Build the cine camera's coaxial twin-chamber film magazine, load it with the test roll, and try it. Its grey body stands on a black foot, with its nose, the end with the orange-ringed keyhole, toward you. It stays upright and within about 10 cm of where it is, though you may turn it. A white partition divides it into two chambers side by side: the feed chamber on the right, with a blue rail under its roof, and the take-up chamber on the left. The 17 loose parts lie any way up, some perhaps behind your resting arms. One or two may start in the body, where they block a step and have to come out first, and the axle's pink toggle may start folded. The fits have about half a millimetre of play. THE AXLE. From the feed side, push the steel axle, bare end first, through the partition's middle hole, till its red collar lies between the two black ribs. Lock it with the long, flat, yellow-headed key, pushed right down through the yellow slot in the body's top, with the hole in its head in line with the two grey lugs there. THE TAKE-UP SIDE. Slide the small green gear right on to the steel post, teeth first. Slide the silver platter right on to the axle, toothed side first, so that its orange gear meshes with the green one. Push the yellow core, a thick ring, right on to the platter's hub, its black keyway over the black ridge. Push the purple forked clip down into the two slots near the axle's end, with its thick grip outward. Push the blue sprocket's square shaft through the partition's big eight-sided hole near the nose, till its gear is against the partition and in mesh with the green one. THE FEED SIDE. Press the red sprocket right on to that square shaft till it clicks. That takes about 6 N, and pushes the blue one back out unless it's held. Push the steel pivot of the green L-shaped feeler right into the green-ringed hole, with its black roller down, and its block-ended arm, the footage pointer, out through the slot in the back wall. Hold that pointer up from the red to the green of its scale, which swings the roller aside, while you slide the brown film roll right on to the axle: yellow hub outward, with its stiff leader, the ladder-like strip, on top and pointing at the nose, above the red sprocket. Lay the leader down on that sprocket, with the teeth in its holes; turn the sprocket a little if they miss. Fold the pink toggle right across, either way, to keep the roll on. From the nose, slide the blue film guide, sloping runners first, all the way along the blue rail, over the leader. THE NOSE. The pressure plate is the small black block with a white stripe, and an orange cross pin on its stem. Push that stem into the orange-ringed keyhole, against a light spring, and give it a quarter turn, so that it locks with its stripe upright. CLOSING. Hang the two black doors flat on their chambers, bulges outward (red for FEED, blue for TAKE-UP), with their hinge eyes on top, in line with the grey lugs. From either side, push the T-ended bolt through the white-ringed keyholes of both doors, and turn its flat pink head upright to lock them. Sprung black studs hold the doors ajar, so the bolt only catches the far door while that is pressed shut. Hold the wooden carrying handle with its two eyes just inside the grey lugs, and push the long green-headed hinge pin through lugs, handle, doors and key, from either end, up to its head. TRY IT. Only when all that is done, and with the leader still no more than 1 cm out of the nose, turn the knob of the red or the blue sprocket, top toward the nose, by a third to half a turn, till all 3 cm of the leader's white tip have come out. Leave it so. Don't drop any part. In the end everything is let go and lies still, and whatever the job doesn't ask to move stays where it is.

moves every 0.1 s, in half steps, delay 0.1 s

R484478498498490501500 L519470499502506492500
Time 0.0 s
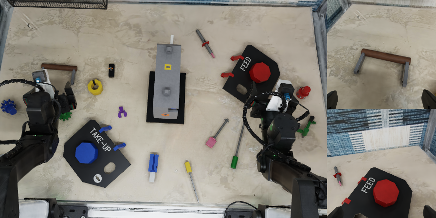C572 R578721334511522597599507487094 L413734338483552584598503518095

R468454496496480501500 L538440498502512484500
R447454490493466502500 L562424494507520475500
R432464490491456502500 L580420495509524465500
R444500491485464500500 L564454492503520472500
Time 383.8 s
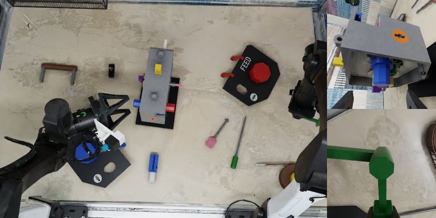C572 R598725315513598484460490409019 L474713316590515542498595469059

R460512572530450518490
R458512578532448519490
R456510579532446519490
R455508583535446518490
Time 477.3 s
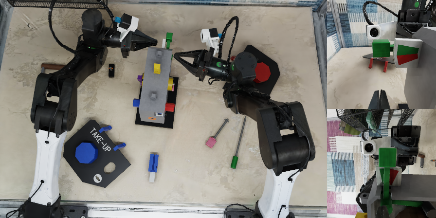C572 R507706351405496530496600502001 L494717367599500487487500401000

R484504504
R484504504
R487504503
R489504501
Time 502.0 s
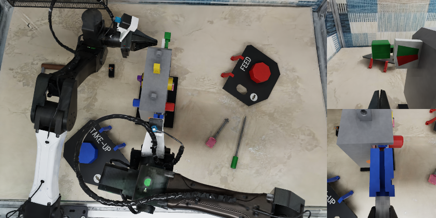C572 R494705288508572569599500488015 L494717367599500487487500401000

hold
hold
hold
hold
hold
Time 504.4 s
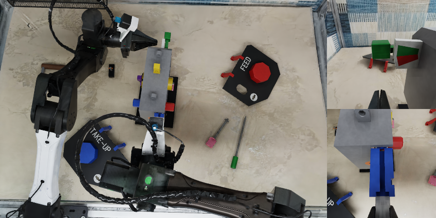C572 R495706290509572569599500488016 L494717367599500487487500401000

R501500511
R500500506
hold
hold
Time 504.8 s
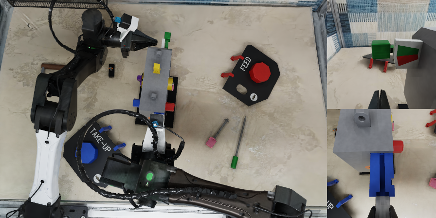C572 R495706291509571570599500488016 L494717367599500487487500401000

hold
R502500509
R502500515
R502500517
R502500515
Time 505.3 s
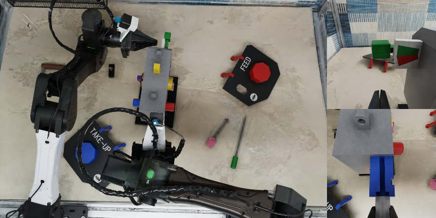C572 R495706293509571569599500488016 L494717367599500487487500401000

R501500513
R500500515
R502500515
R501500511
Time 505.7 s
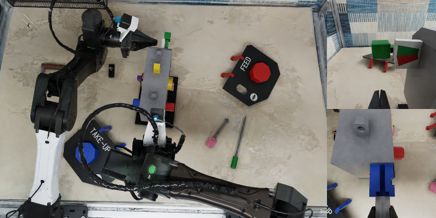C572 R496706295509571569599499488016 L494717367599500487487500401000

R500500506
hold
hold
hold
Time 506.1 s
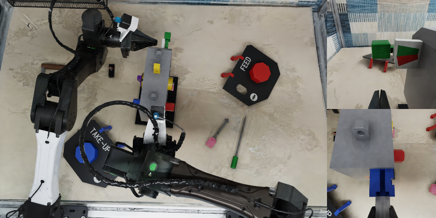C572 R496706296509571569599499488016 L494717367599500487487500401000

R500500508
R502500517
R502500523
R503500526
R501500519
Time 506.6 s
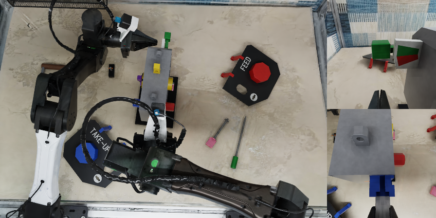C572 R496706298508572569599500488016 L494717367599500487487500401000

R502500517
R501500519
R503500521
R503500521
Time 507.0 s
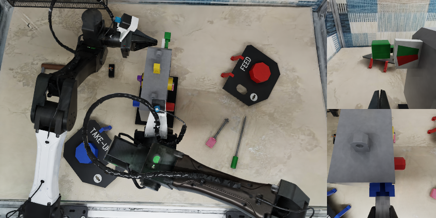C572 R496706300508572569599500489016 L494717367599500487487500401000

R500500516
R501500511
R500500508
R500500506
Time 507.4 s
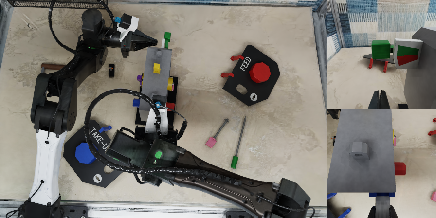C572 R497706302508572569599500489016 L494717367599500487487500401000

R500500506
R500500506
R500500506
R499500504
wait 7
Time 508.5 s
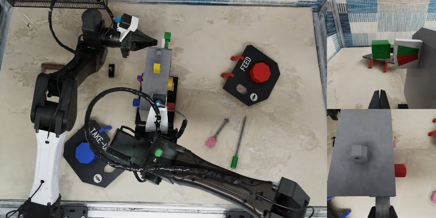C572 R497706302508572569599500489016 L494717367599500487487500401000

hold
R499500502
hold
R499500504
R501500504
R501500504
R499500504
R499500504
R499500504
R501500504
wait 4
R501500502498500499540
R501500502498500499540
R500502500498500499537
R490506489496496501508
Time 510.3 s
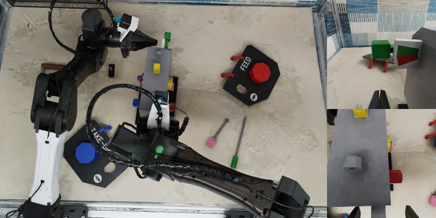C572 R498705305511571570599499486057 L494717367599500487487500401000

R489508487494496500500
R489508487494496500500
R489506487495496503500
R493506488495496503500
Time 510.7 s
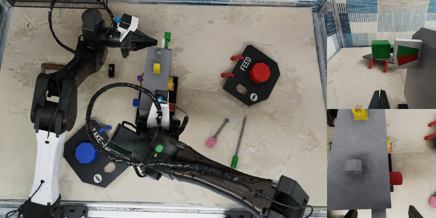C572 R498705305510571570599499487060 L494717367599500487487500401000

R496506491
R499504496
R499496487
R497486481
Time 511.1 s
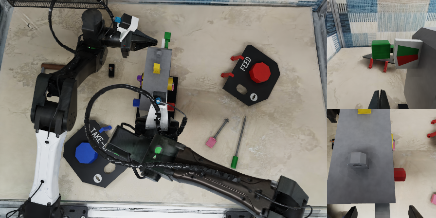C572 R497705304509572569599499488060 L494717367599500487487500401000

R496470468
R496454460
R501460471
R510476486
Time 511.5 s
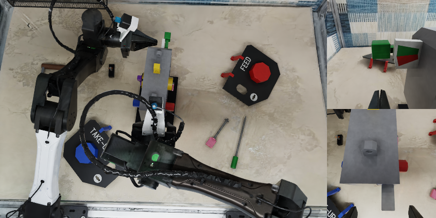C572 R494701298506573568600500491060 L494717367599500487487500401000

R517492498503506497500
R514494502502506499500
R510492503
R509492505
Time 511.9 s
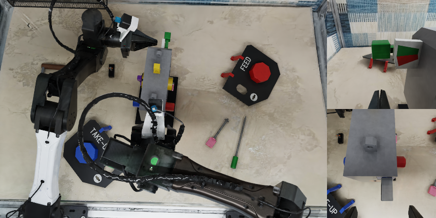C572 R495701297508573568599499490060 L494717367599500487487500401000

R507492504
R505492505
R505492505
R503492505
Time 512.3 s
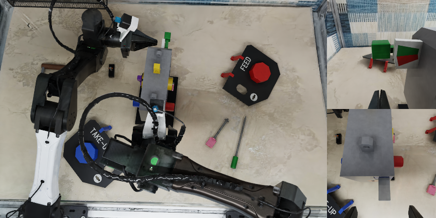C572 R496701297509573568599499489060 L494717367599500487487500401000

R501492504
R501494502
R501496502
hold
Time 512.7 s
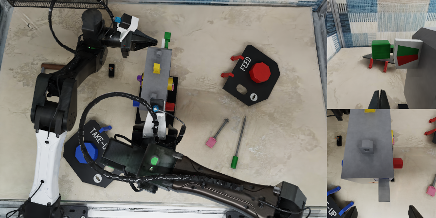C572 R496700297509572569599499488060 L494717367599500487487500401000

hold
L491480512501482504500
L481460526500466508500
L468458541502456515500
L458456557508450523500
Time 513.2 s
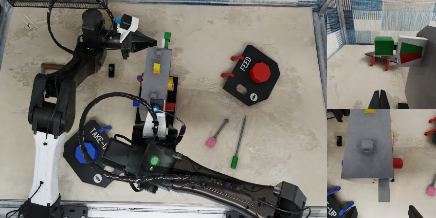C572 R496700297509572569599499488060 L493716369600503496497497400000

L447486560508452531500
L440520554502454538500
L435542541498462545500
L432544529499466551500
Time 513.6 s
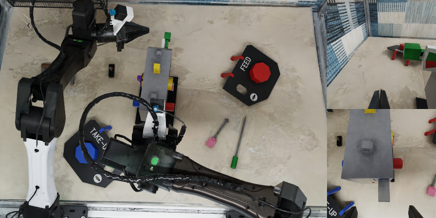C572 R496700297508572569599499488060 L485716377596519519520500402000

L428532514500476554526
L424522498501482556526
L422518483501492558518
L419522470499496560500
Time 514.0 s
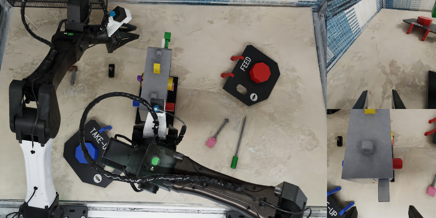C572 R496699297508572569599500488060 L475723378585544529530505405025

L419524455495504559500
L416524442491510558500
L416518434489516557500
L416512428486520554500
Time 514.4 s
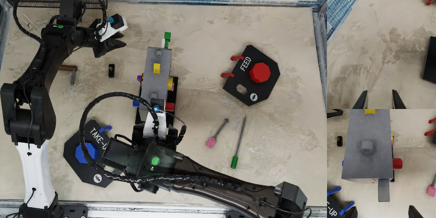C572 R496699297508572569599500488060 L464729373570567525526508404025

L439500442490518539500
L445498444489520532500
L448502447488522530500
L449502451486520527500
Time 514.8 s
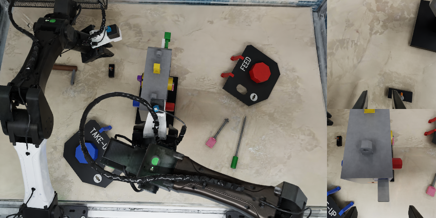C572 R496700297509572569599499488061 L456731366558580515515508401025

L463514459488518522500
L477532463485514517500
L488542466484512512500
L495544474485510508500
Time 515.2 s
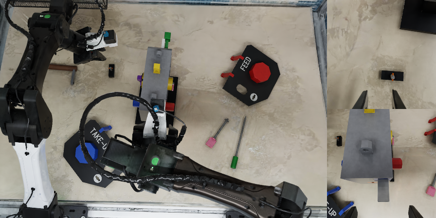C572 R496700297509572569599499488061 L451731363551586510508507401025

L498544477486510507500
L499542479486508505500
L501538480488508505500
L503534480488508505500
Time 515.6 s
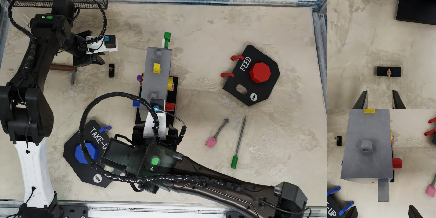C572 R496700297509572569599499488060 L450735362548587507505506400025

L503530480489506503500
L505528481489506501500
L505524483489504501500
L505522483490504499500
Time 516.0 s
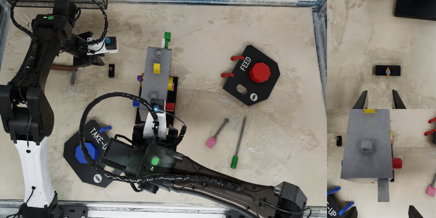C572 R496700297509572569599499488061 L450736361547588507503506400025

L507522483488502499500
L507522483488502499500
L506520485490502499500
L505510489494502498500
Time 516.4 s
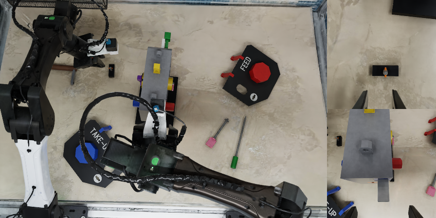C572 R496700297509572569599499488061 L450739360546589503502502400025

L503498495
L502496499
L502496499
L502496501
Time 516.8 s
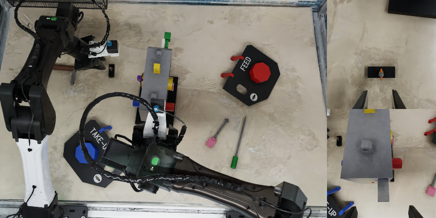C572 R496700297509572569599499488061 L450739359546589502502501400025

L502496501
L502496501
L502496501
L502496501
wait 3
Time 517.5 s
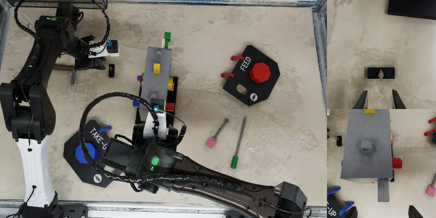C572 R496700297509572569599499488061 L451739359547588501502501400025

L508514500
L516526500501500496500
L517528498
L518526503
L517524507505500497500
L516524509
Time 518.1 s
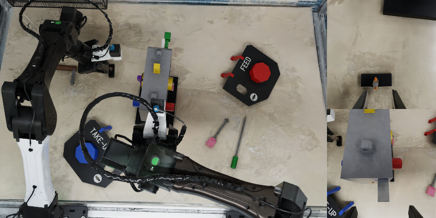C572 R496700297509572569599499488061 L453743358548588500500500400025

L515522506
L512518507503498497500
L511520505
L509522505
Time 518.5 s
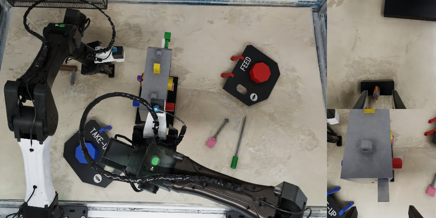C572 R496700297509572569599499488061 L455746358549587501499502400025

L512524503
L510522503
L508518502
L504514501
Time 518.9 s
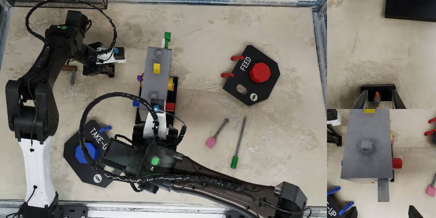C572 R496700297509572569599499488061 L456747358550587502499503400025

L502516501
L500516500
L500516500
L501514498
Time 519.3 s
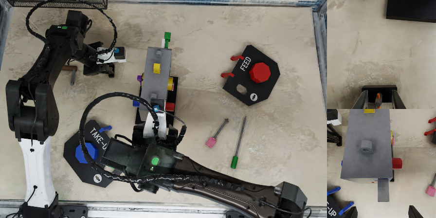C572 R496700297509572569599499488061 L456747359550587503500503400025

L501514498
L501508498
hold
hold
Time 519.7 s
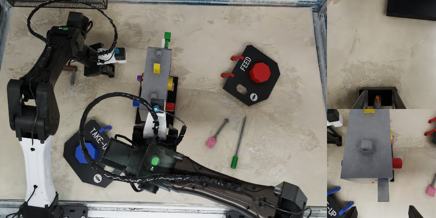C572 R496700297509572569599499488061 L456749359549587502501501400025

L500498500499500502475
L500498500499500502475
L500498500500500500490
L499498502500500500494
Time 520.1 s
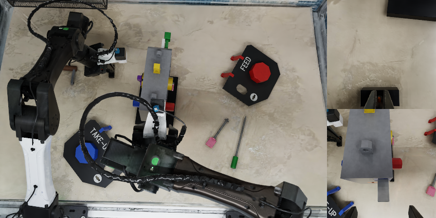C572 R496700297509572569599499488061 L456749359550587502501501400006

L499498502500500500494
L499498502500502500494
L499476502
L499454502
L499432502
L500420500
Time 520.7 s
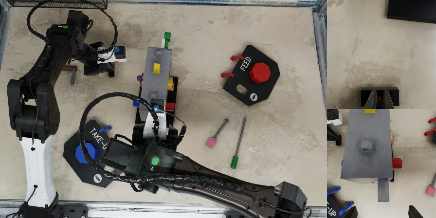C572 R496700297509572569599499488061 L456745359550587501501501400006

L499436498
L500456494
L498472491
L500476494
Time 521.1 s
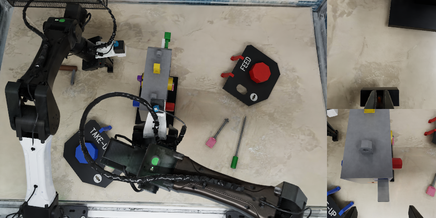C572 R496700297509572569599499488061 L456741359549587500501500400006

L501476498
L500474500
L499476502
L499476502506500500495
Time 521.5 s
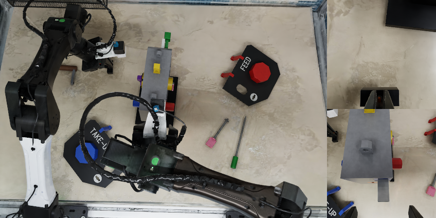C572 R496700297509572569599499488061 L456741358549587499501498400006

L501476504506500500495
L501478504506500500494
L501488502
hold
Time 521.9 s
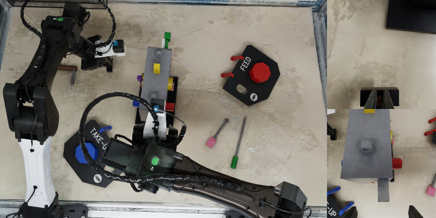C572 R496700297509572569599499488061 L456737359550587502501501400006

L499506502
L499506502
L500506500
L498506499
L498506499
L498506499
L499506498
L499506498
L499506498
R506460479497490510500 L507464483501498488494
R513422460495482519500 L512422470503494474494
R524388442494474529500 L520382456506494462494
